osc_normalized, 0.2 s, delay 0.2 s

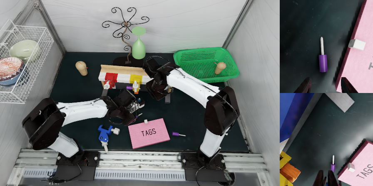R 299 -63 144, 19 13 -97, -79 -57 -22, 9. L 210 53 60, 21 -35 -91, -83 -55 2, 49. Camera -153 -1 861, 54 1 -84, 2 -100 0

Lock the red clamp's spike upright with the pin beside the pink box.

[0.000, 0.000, 0.000, 0.000, 0.000, 0.000, 0.83, 0.018, -0.019, -0.046, -0.007, 0.001, -0.004, -0.04]
